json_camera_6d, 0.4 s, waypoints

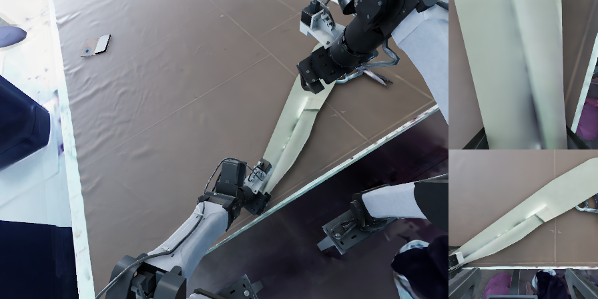R 219 -167 485, 2 7 100, 85 -53 2, 92. L 110 132 688, 57 4 82, 71 48 -51, 64. Camera 705, -25 -46 -85
{"right": {"position": [0.219, -0.167, 0.485], "rotation": [-0.527, -0.847, 0.069, 0.849, -0.527, 0.017], "gripper": 0.092}, "left": {"position": [0.110, 0.132, 0.688], "rotation": [0.416, -0.875, -0.247, 0.711, 0.482, -0.511], "gripper": 0.064}}

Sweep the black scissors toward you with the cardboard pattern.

{"right": {"position": [0.219, -0.167, 0.485], "rotation": [-0.527, -0.847, 0.069, 0.850, -0.527, 0.017], "gripper": 0.092}, "left": {"position": [0.088, 0.113, 0.707], "rotation": [0.261, -0.949, -0.178, 0.848, 0.314, -0.427], "gripper": 0.024}}
